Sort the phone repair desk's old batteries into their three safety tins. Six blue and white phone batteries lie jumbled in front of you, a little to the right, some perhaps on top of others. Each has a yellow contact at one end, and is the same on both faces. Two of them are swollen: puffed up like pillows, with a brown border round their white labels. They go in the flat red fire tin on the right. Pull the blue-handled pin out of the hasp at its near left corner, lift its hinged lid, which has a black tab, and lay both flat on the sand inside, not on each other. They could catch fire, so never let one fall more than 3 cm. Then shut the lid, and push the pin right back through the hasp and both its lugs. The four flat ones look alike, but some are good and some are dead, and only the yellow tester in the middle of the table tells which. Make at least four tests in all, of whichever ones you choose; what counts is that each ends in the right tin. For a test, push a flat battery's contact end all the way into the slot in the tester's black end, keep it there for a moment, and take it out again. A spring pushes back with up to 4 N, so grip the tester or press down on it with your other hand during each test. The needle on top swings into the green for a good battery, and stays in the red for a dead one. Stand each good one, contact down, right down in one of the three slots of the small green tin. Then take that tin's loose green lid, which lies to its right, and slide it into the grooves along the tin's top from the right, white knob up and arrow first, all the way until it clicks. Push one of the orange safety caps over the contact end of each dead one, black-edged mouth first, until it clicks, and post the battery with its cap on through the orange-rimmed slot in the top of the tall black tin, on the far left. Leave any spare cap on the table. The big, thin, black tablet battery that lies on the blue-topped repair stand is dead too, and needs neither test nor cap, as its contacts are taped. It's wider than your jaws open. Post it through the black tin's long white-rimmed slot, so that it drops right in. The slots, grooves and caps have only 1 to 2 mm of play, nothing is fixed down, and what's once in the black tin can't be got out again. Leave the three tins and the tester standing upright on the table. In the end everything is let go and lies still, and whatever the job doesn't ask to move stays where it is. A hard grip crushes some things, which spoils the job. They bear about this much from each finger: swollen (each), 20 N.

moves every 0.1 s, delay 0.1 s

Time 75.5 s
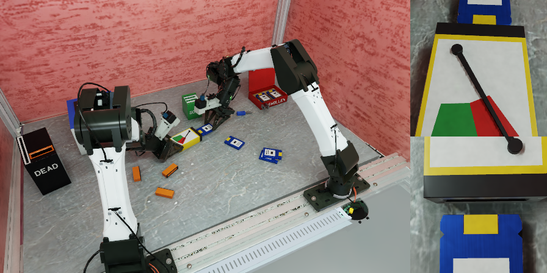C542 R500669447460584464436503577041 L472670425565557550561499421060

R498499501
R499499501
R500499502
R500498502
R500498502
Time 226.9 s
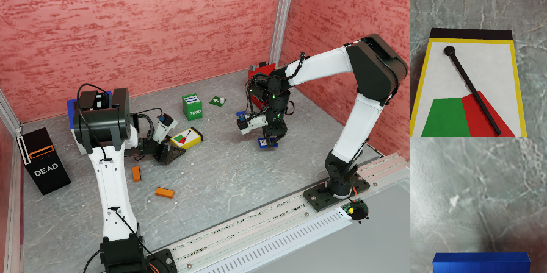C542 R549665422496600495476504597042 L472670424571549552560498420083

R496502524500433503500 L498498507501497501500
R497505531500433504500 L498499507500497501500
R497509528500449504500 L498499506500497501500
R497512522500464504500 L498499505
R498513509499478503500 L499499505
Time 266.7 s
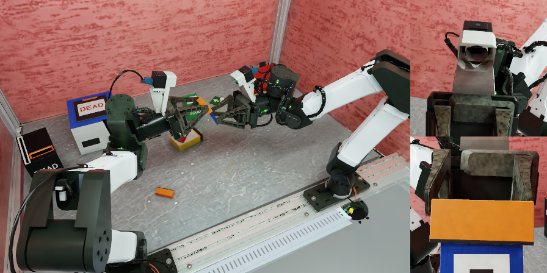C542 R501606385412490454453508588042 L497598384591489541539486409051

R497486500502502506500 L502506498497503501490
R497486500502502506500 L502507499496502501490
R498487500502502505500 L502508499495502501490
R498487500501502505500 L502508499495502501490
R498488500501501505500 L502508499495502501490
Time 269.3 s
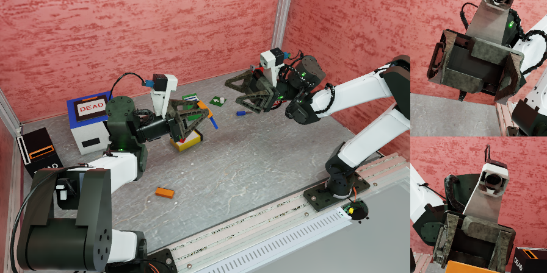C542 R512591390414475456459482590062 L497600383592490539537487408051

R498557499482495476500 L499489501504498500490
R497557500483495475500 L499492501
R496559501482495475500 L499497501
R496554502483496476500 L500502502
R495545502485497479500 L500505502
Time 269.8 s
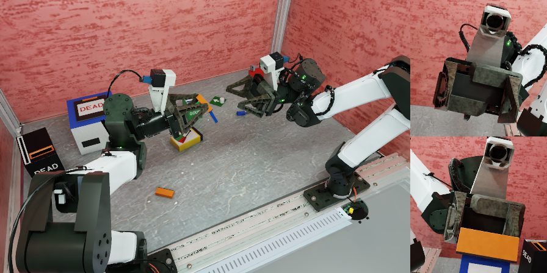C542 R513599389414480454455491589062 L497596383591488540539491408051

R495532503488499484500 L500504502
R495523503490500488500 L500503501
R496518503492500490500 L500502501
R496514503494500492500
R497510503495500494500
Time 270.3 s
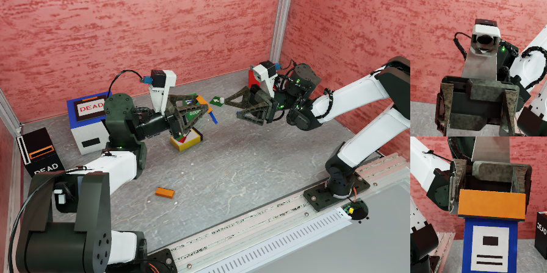C542 R512604389412485454453501588062 L497597383591489540539490409051

R498507502497500496500
R499503501
hold
hold
R500497500
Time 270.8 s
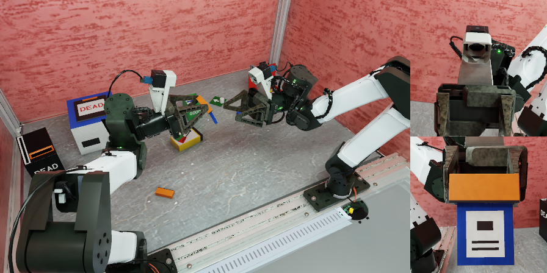C542 R512606390412488454453507588062 L497597383591489540539490409051

R500497500
R500497500
R500497500
R500497500
R500497500
R500497500
R500497500
R493504520498508496494 L485507516495490500490
R487511540494517491494 L469513533491480501490
R483514563492525488487 L447515546488470502490
R482517577491529486489 L433515551487464503490
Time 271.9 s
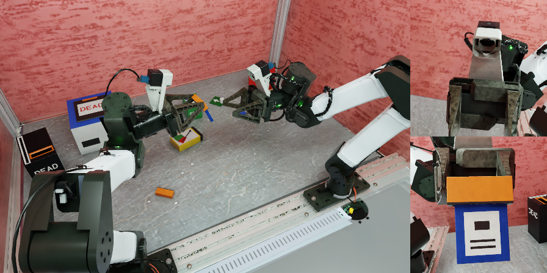C542 R509606398407490464463510593052 L490598390585492553552486415051

R487520585491531484494 L423517546487462504490
R493521587492532483500 L420520540486462504490
R502525585492531482500 L417524530485463504490
R509528583492531480500 L415525522484464505490
R518532580492530479500 L414526511483464505490
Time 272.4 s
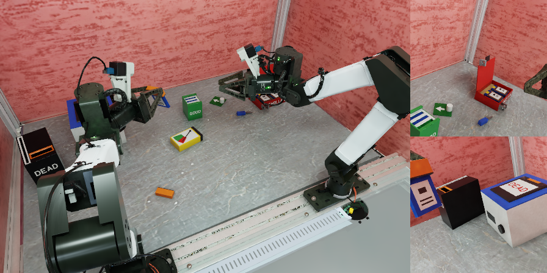C542 R507610435401507507509521597046 L456602406544507589588480458051

R524534577492530478500 L414526503482465506490
R533536573491529477500 L416528491481466505490
R539537569490528475500 L417529483480467505490
R548538564490527474500 L420530473479468504490
R553538558489526474500 L423529466478469504490
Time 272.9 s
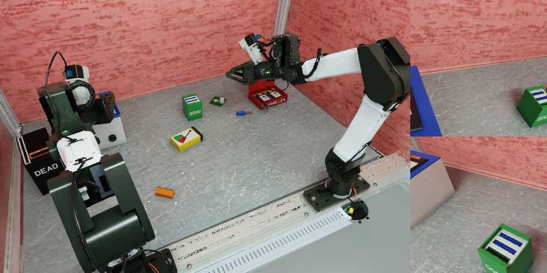C542 R519618466415533542550521584046 L422609402499528596598483506051

R561539550488524473500 L429527458479470503490
R565539544486523472500 L434525452479471502490
R570537535485522472500 L439524443480472501490
R573534529484520472500 L442521437480472500490
R572529522485518475500 L457514449483478500490
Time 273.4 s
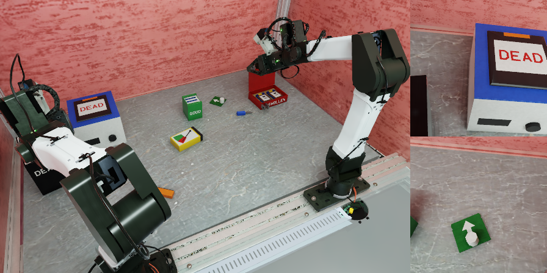C542 R542627485442558557576513564046 L397615385465547581589490545051

R569524519486517477500 L472508464486485500490
R554518512489512483500 L487505482491493500490
R540513508491509487500 L496506490495497500490
R522511502494504492500 L499506494497499499490
R510509499495501495500 L500504496
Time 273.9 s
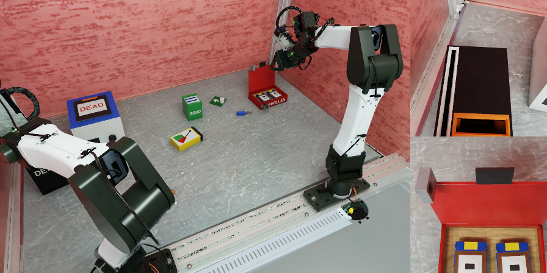C542 R563630493465572560588503548046 L390616377454555570583497556051

R504508497496500497500 L500503497
R502507498497500497500 L500502498
R501506499498500498500 L500501498
R501505500
R500504500
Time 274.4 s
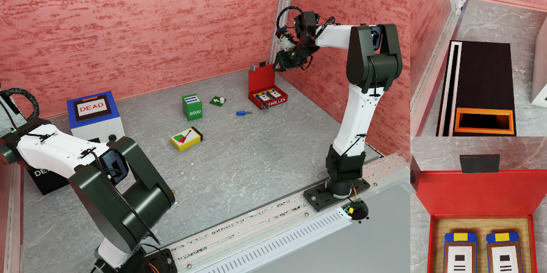C542 R564632493467574558588502548046 L390617376454556569582497557051

R500503500
hold
hold
hold
R496500505499500500500 L491485511508499508490
R492501509498500500500 L481470521516497515490
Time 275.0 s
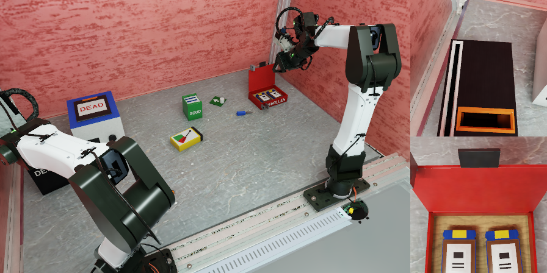C542 R564633493467575557588502548046 L389615377452553570582498557051

R485501522 L482478531519498516490
R480503530 L486494535518499512490
R474500538500500501500 L492513530513500506490
R473498541502500501500 L493520522509499503490
R480503531 L494515513507499502490
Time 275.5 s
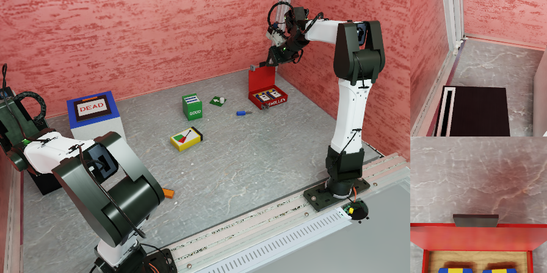C542 R557632507467575558587500549046 L385618387449539577583498556051

R487508519 L496510509505499502490
R491514509 L497503505504499502490
R492515508498501501500 L499501504504499501490
R492510508 L500501503503499501490
R492507507 L501503503
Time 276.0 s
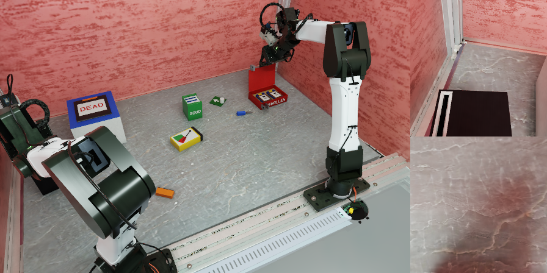C542 R554637512468576557587500549046 L384620388448536578583499556051

R493502504 L501504502
R493499503 L501505502
R494498503 L501505501
R494499503 L500503501
R494499503
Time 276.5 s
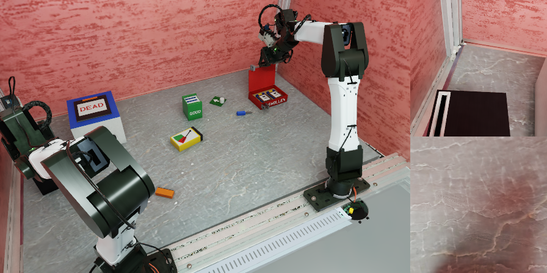C542 R554638513468576556587500549046 L384621389448535578583498556051

R494499503
R495499502
R497500502
hold
hold
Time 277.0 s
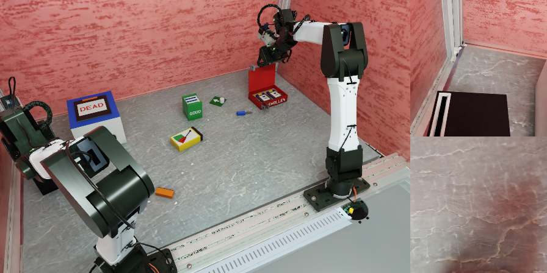C542 R552637513467575557587501549046 L384621389448534578582497557051

hold
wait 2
R500501499500500500495
R500501499500500500495
R501501499500500500495
R501501499499500500495
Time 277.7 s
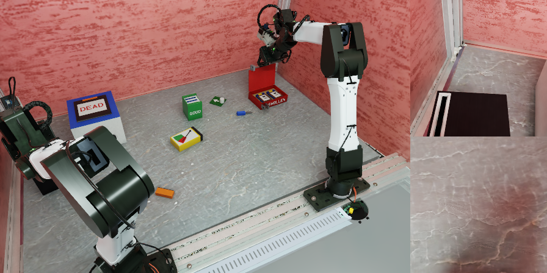C542 R552637514467575558587501549041 L384621389448534578582497557051

R501501499499500500495
R501501498499500500495
R501501498499500500495
R501501499499500500495
R500501498499500500495
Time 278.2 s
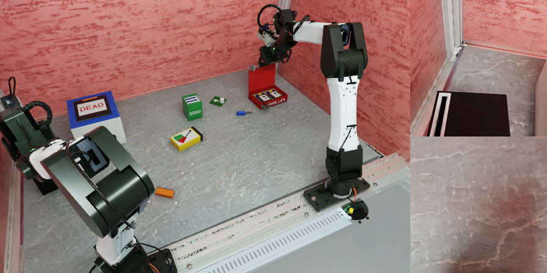C542 R552637514467575558588501548031 L384621389448534578582497557051

R500501498499500500495
R500501498
R500501498
R500501498
R500501498499500500509
R500501498
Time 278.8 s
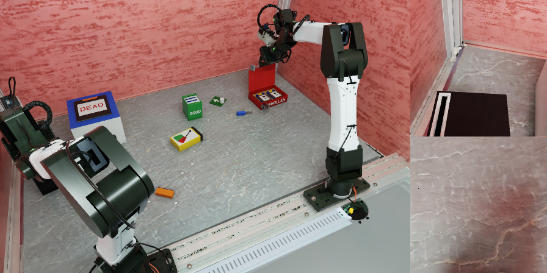C542 R553637514467575558588501548030 L384621389448534578582497557051

hold
hold
R500501498
hold
R500501498
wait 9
R502493498506499503500 L499498501501500501490
R505486496512498505500 L497497502503500503490
R511488484515498506500 L497505502503500503490
R513490474516497506500 L498512502503500503490
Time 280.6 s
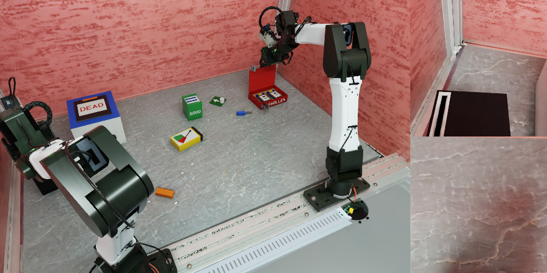C542 R554637510465571561588501548030 L384622389447534578582498557051

R515495472517497506500 L499518501502500503490
R514498474518497506500 L499518501502500503490
R512501480520497506500 L499515501502500503490
R511503483522498505500 L498514501502500502490
R509506488523498505500 L498510501502500503490
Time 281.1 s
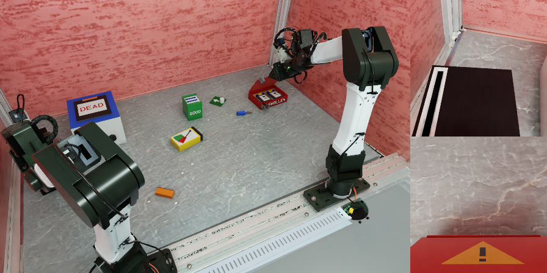C542 R562644495461562568588503548030 L384633389448536578582497557051

R509507492524498505500 L498508501503500503490
R508516494520498504500 L499507500502500503490
R507525494517499504500 L499507500502500502490
R503522499515498503500 L500504500
R501518503514498503500 L500504499
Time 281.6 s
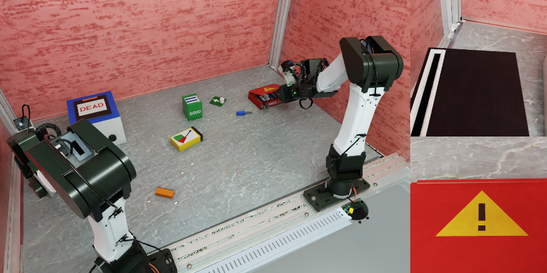C542 R567660486459555573588502548030 L384638389448536578583497556051

R499509506513498503500
R498506506512499502500
R499503505509499502500
R499503504507499501500
R501503503505500500500
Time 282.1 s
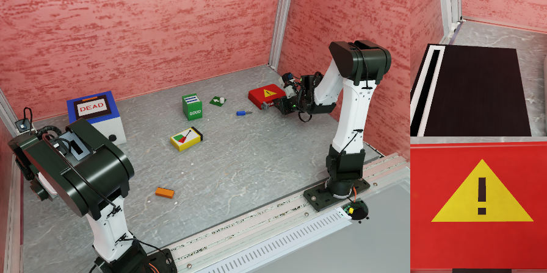C542 R567666485456549575587503549030 L384638389448535578583497556051

R501503503504500499500
R502502502503501499500
R502502502503501499500
R502502502503501499500
R502502502503501499500
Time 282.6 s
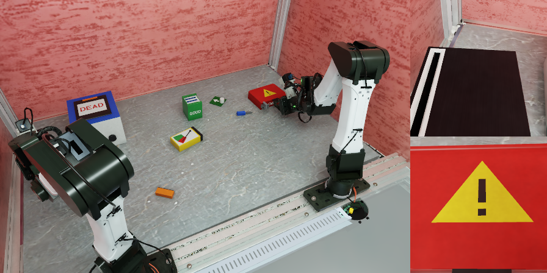C542 R567666486456548576587502549030 L384638389448534578583497556051

R502502502
R502502502
R502502501
R502502501502501498516 L500501500499500499523
R502502501502501498516 L500501500499500499523
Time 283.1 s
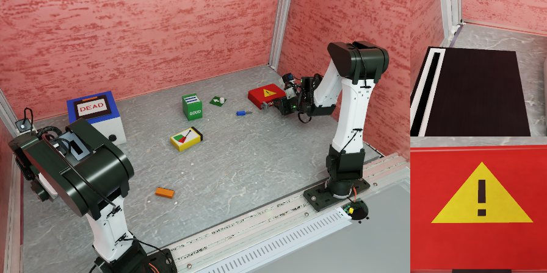C542 R567667486456548576587503549036 L384638389448534578583497556057

R502499502502501499509 L500501500499500499517
R502492505504501499500
R502482506506500499500 L501504500498500498500
R502475506508500500500 L502508499497500497500
R504462504509500500500 L506509495496500494500
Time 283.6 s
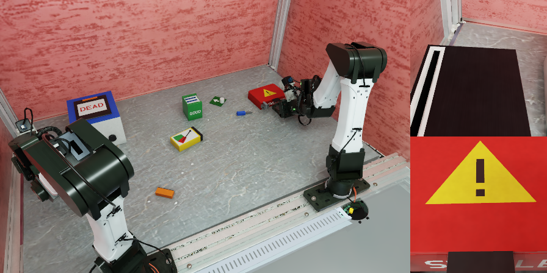C542 R567668485457549576587502548045 L384638389448535578583497556073

R505451502510500500500 L510511490494501492500
R505448498508500500500 L514503482493500491500
R506455493505500500500 L518494477492499490500
R496469497494501503500 L517485480490497489500
R484480503485501506500 L515478488489497489500
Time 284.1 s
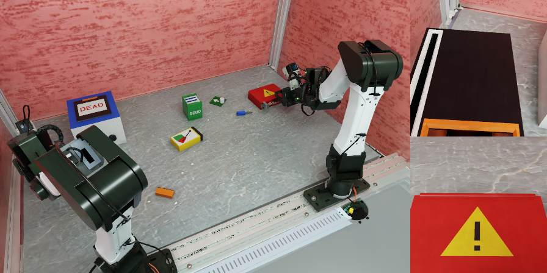C542 R567651485457542580588500548045 L389634384451543576582494557073

R475496507472509510500 L515479517484501487500
R470508505463516513500 L520486540479504484500
R474521498455524514500 L530493554475507483500
R482533493450529513500 L535499552472506484500
R486537480448534509500 L541497547473506488500
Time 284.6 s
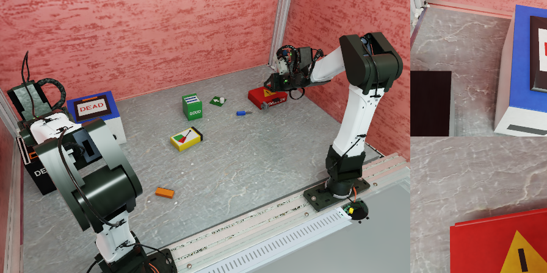C542 R555649491459561567591526532045 L397621404465560572588494547073

R487532468449537505500 L544491545476507492500
R494525453448544498500 L539489536482506496500
R504521444447551492500 L530491526487504498500
R490506448455551485500 L515500508490500499500
R471491452463548479500 L504505497492498499500
